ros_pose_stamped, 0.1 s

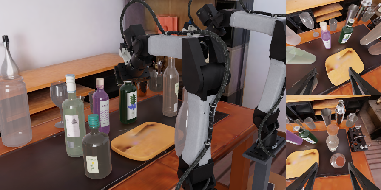R 391 -276 304, 70 -6 -71, -8 -100 0, 71. L 405 94 264, 68 -27 -68, -36 -93 0, 74. Camera -349 820 594, 64 -69 -34, -73 -68 -1
right_pose: {position: {x: 0.3911, y: -0.2761, z: 0.3038}, orientation: {x: 0.923, y: -0.038, z: 0.382, w: 0.018}}
right_gripper: {position: 0.0710}
left_pose: {position: {x: 0.4053, y: 0.0938, z: 0.2636}, orientation: {x: 0.901, y: -0.171, z: 0.393, w: 0.073}}
left_gripper: {position: 0.0743}

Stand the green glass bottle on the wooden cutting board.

right_pose: {position: {x: 0.4158, y: -0.2769, z: 0.3034}, orientation: {x: 0.910, y: -0.048, z: 0.412, w: 0.021}}
right_gripper: {position: 0.0702}
left_pose: {position: {x: 0.4393, y: 0.0573, z: 0.2629}, orientation: {x: 0.873, y: -0.176, z: 0.445, w: 0.092}}
left_gripper: {position: 0.0735}
